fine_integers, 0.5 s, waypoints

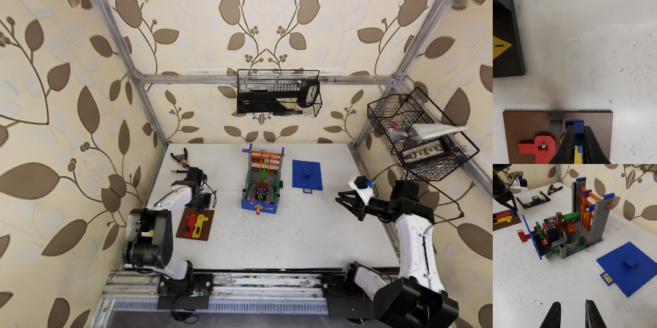R 245 -262 241, 57 70 -43, 78 -63 0, 20. L 310 277 57, 26 -5 -96, -11 -99 2, 9. Camera -127 70 889, 63 1 -78, 1 -100 -1
24510,-26176,24121,-21030,-9989,-13210,2046,31039,27675,5711,30735,-1601,4108,905

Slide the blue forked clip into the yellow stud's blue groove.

24504,-26172,24104,-21041,-9976,-13195,2106,31147,28054,5626,30850,-1473,4127,0
